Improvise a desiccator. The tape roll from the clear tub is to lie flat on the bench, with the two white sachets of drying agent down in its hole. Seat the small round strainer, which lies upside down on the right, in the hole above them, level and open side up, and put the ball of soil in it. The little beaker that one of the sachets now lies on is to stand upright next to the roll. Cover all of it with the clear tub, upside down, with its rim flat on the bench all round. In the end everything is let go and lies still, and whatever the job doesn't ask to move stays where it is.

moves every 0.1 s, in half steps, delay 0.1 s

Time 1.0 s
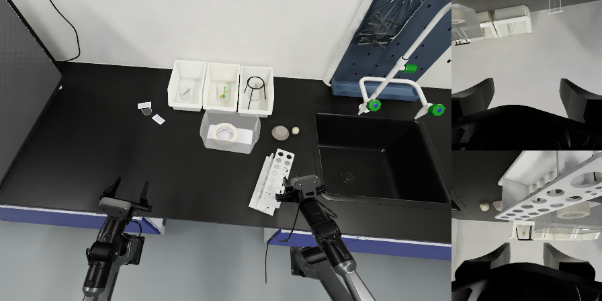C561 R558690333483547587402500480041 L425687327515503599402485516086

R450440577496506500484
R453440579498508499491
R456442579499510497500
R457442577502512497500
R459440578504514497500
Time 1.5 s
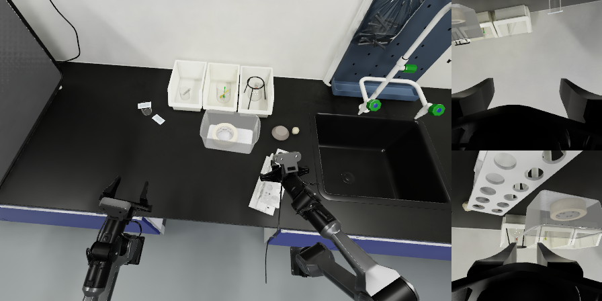C561 R546687348485556581402499482025 L425687327515503599402485516086

R479446555506512497500
R479446555507512495500
R474446559506514494500
R464442572506516494500
R462446573506516494500
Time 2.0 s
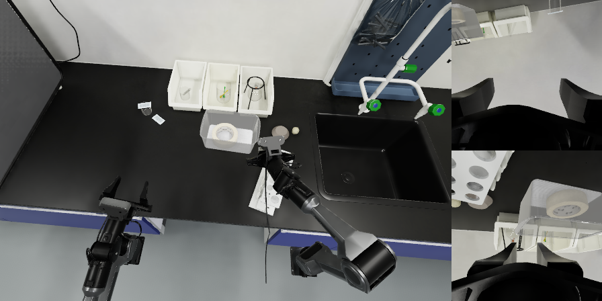C561 R536687360489560579401500487025 L425687327515503599402485516086

R463450571505516491500
R462452568505518491500
R462456564500516491500
R461462558498516492500
R461466554495514493500
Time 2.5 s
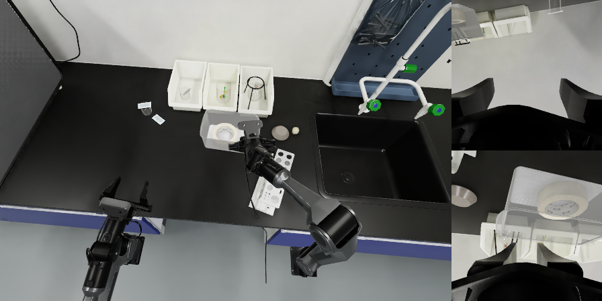C561 R522691374497566575400504492025 L425687327515503599402485516086

R464464553494512494500
R465458554493512496500
R471448548494510499500
R474440547496508503500
R478432543498506503500
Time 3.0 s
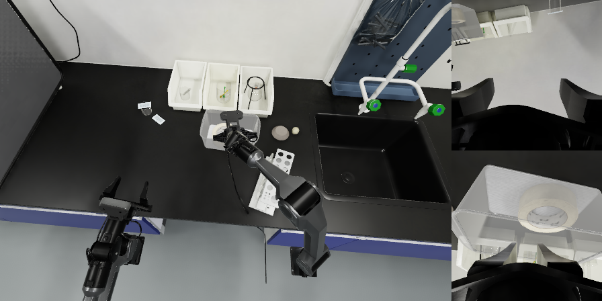C561 R509701386502577564400507496025 L425687327515503599402485516086

R486424541502506505500
R500416530504506505500
R507410524508504507500
R507404520509504508500
R508400518511502509500
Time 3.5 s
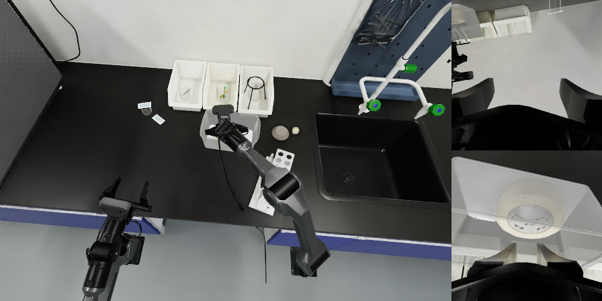C561 R503705392501581558400505495025 L425687327515503599402485516086

R510398515512504507500
R511398513512504507500
R514396512512504507500
R514394512514502508500
R515392511514502508500
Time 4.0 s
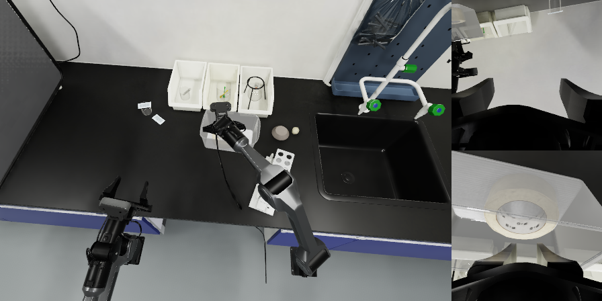C561 R500707396498583556400502494025 L425687327515503599402485516086

R515390506515504506500
R518388501515504506500
R522386498515504506500
R522384498515504506500
R522382498518504505500
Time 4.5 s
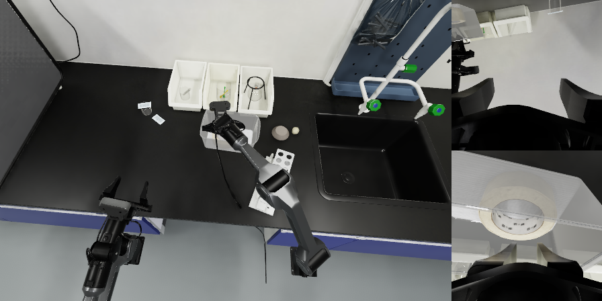C561 R499708397497584554400501493025 L425687327515503599402485516086

R522384498518504505500
R520394497516504504500
R516410500516504504500
R510436499511502504500
R504468500506500501500
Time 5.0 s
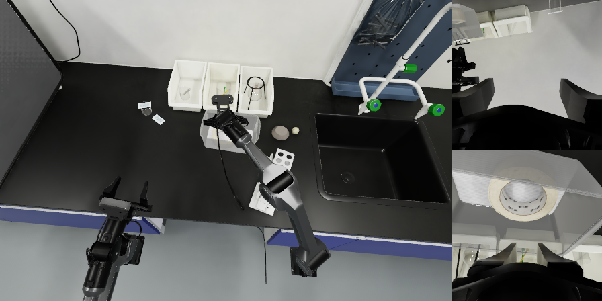C561 R501697397497581559400500495025 L425687327515503599402485515086

R500492500
hold
R499504502
R499504502
R497504501
R497506501
R499504502
R500504500
R500504500
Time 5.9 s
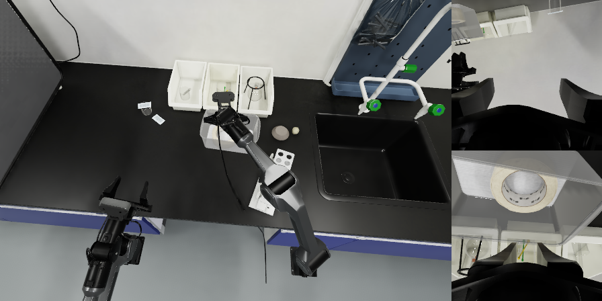C561 R501694397497580561400499495025 L425687327515503599402485515086

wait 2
R499532502493500501500
R500564504487500499500
R500582504484500500500
R498594503481500501500
R495592504481500501500
